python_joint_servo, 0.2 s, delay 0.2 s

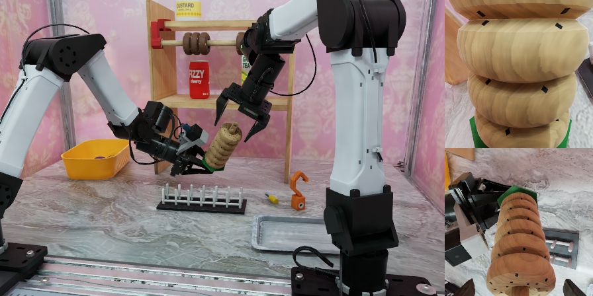R joints 28 96 83 -50 -18 34, 336 -74 183, 24 46 -85, 2 -88 -47, 74. L joints -22 124 69 18 50 65, 412 -4 65, 18 -90 -40, -85 6 -52, 20. Camera -508 -185 358, 96 15 -25, 16 -99 0
right.servo_j([0.484, 1.675, 1.441, -0.864, -0.308, 0.598])
right.gripper.move(0.074)
left.servo_j([-0.390, 2.164, 1.196, 0.313, 0.867, 1.132])
left.gripper.move(0.020)

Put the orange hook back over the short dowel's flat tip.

right.servo_j([0.471, 1.551, 1.465, -1.066, -0.253, 0.419])
left.gripper.move(0.008)
